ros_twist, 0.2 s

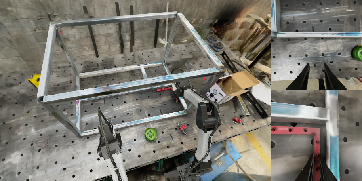R 520 -322 24, 44 -17 -88, -8 -98 15, 17. L 286 226 149, 41 -4 -91, -8 -100 0, 36. Camera 58 188 954, 52 -20 -83, -31 -95 3

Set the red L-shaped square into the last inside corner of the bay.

right_twist: {linear: {x: -0.063, y: 0.031, z: 0.078}, angular: {x: 0.04, y: -0.02, z: -0.67}}
right_gripper: {position: 0.000}
left_twist: {linear: {x: 0.000, y: 0.000, z: 0.000}, angular: {x: 0.00, y: 0.00, z: 0.00}}
left_gripper: {position: 0.036}
